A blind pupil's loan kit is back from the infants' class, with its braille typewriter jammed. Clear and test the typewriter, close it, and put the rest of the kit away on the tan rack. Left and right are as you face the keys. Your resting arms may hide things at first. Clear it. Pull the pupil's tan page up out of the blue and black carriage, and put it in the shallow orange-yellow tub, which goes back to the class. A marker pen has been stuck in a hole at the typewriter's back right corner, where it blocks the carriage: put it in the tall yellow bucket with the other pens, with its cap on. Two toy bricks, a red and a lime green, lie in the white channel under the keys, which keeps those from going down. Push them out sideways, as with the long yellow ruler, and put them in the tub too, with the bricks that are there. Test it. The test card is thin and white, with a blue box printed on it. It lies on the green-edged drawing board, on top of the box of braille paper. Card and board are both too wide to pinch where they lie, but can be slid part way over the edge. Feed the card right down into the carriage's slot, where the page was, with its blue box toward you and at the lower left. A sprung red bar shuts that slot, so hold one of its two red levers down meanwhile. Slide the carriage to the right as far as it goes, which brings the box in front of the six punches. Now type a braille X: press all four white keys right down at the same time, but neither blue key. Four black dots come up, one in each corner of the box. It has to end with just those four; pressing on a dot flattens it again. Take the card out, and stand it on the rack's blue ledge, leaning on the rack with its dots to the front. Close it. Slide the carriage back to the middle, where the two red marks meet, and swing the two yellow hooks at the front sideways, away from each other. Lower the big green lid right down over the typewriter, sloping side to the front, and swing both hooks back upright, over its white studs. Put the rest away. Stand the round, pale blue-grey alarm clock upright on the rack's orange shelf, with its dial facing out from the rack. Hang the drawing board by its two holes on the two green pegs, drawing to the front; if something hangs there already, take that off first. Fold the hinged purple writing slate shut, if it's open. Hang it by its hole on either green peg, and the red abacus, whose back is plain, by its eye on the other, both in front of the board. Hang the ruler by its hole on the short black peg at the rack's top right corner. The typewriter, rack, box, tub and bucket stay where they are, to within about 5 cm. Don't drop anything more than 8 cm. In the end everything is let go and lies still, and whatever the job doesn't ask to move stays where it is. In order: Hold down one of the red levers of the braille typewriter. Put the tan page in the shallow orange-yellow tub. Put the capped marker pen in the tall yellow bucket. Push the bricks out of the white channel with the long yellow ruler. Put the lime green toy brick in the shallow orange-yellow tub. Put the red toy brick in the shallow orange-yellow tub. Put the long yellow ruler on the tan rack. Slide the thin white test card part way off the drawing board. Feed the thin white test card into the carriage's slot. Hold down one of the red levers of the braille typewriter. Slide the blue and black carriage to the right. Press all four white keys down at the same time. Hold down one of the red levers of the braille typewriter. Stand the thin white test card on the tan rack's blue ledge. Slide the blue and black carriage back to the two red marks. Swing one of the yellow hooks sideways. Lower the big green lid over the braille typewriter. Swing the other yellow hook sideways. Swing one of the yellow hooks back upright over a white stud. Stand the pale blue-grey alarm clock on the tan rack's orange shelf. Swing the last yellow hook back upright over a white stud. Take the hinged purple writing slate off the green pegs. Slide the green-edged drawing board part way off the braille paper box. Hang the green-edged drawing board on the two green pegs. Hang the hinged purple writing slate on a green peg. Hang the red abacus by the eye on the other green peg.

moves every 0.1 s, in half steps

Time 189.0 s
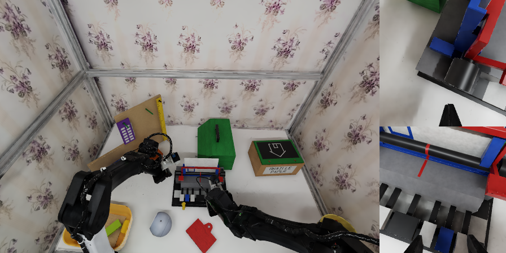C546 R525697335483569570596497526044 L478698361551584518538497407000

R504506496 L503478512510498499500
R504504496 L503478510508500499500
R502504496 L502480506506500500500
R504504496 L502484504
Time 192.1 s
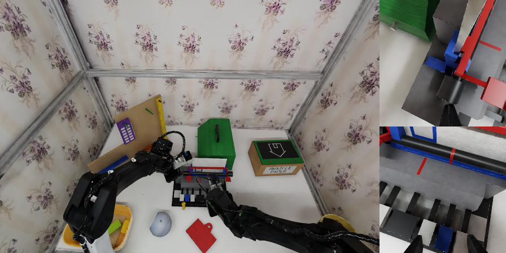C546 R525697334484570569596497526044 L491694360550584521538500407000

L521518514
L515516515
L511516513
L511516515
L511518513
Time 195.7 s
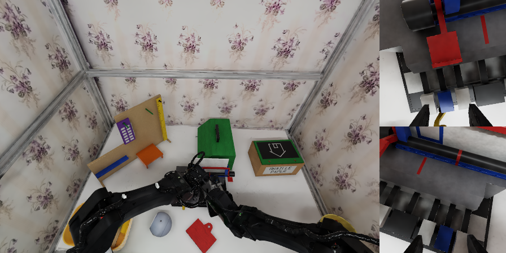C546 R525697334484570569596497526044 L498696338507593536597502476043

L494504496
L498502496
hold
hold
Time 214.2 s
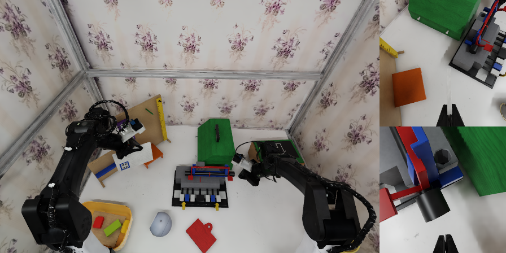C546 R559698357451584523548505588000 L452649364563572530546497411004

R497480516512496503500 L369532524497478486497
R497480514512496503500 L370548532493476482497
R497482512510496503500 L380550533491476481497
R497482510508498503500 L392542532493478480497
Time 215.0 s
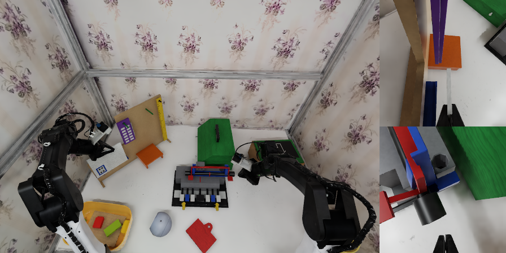C546 R558698358450583525546501589000 L415665376560569540567484427004

R496488504 L469506538508502493497
R498488504 L472508532506502494497
R500488504 L483498517506502496497
R500490502 L492488507506502496497
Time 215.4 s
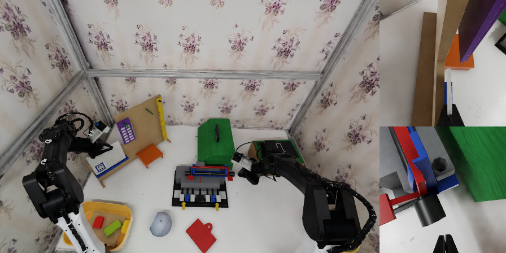C546 R558697359449582525546501589000 L411669381560569540567484427004

R500494500 L500480498506502496497
L500478498506500496497
L500478498506500496497
L500478498506500496497
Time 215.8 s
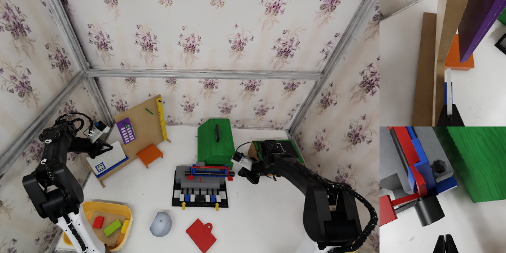C546 R558696359449582526546500589000 L411669381561568540566484427004

L500480498506500496497
L500482498
L502486498
L504488498
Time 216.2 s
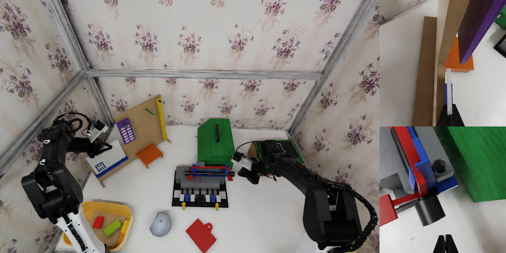C546 R558696359449582526546500589000 L410668381562566542566484427004

L502490498
L502492498
L502494498
L502494498
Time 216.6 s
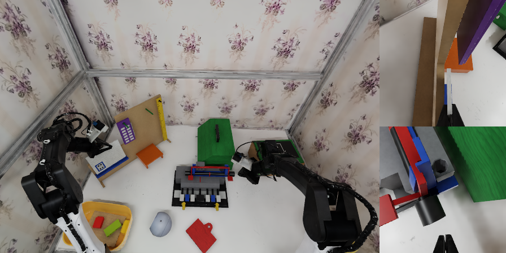C546 R558696359449582526546501589000 L410667381562566542566484427004

L500496498
L500498500
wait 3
L500512500
L498518500
L498524502
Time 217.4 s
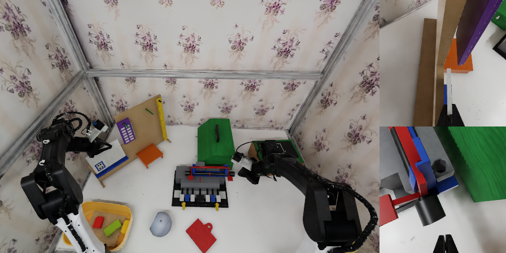C546 R558696359449582526546501589000 L410667381562566542566485426004

L498524500
L498526502
L498528502
L496530502
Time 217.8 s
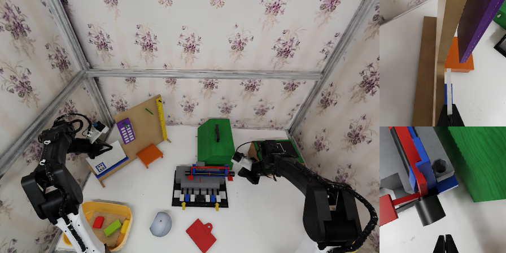C546 R558696359449582526546501589000 L410669381562566542566485426004

L498526502
L496518502
L498516500
L498514500
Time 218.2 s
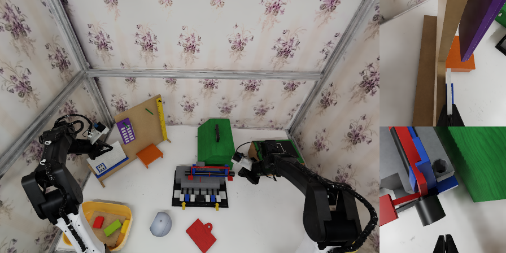C546 R558696359449582526546501589000 L410670381562566542566485426004

L498514500
L498514500
L498512500
L498510500
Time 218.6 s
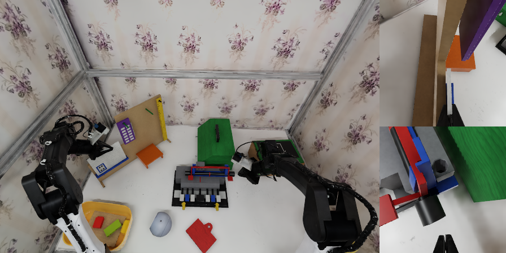C546 R558696359449582526546501589000 L410671381562566542566485426004

L498508500
L498508500
L498508500
L498508500
L498508500
L498508500
R490500501 L498508500498500500514
R480500501 L498508500498500500513
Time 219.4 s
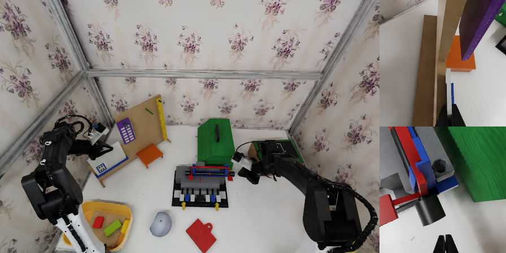C546 R558696359449582526546501589000 L410671381562566543566485426005

R472500502 L498508500496500500511
R464500505 L498504500
R464500507 L500488500496500500511
R469500510 L500472500496500500510
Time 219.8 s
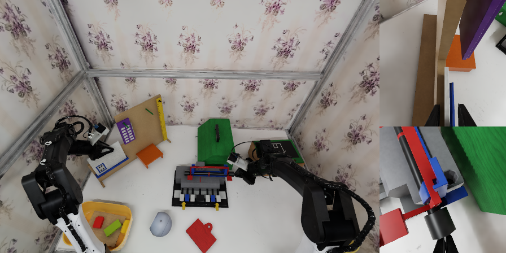C546 R553696358449582524545502589000 L410671381562566542566485426023

R467500510 L500454500498500500505
R461498511 L502446498
R459498511 L502454494
R459498511 L503466492494500498500
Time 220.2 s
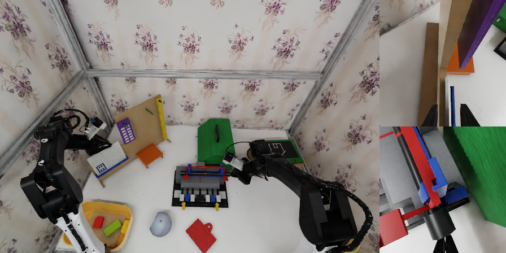C546 R548696358450583524545501589000 L410663382562566544566487426025

R461498511 L503484492492500497500
R463498511 L503494492492500497500
R473500512 L504500494494500498500
R481500511 L502498496
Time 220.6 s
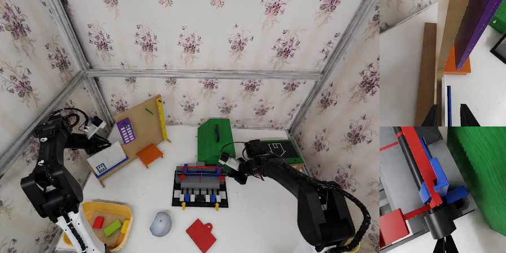C546 R545696358450583525546501589000 L410662381562566542566485426025

R487500513
R487500513 L500496498
R487500511
R487500511
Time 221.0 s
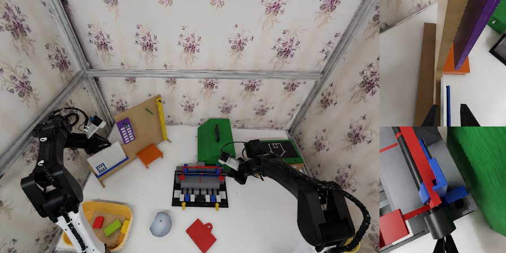C546 R544696358450583525546501589000 L410661381563566542566484426025

R489500511
R493502511
R497502508
R498502504
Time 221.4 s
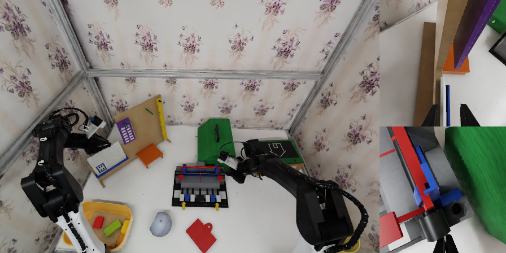C546 R543696360450582526546500589000 L410661381562566541566484426025

hold
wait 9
R518486495 L517486481494498500500
R535472491 L531472460490494503500
R539436491496512500540 L562454423476490506475
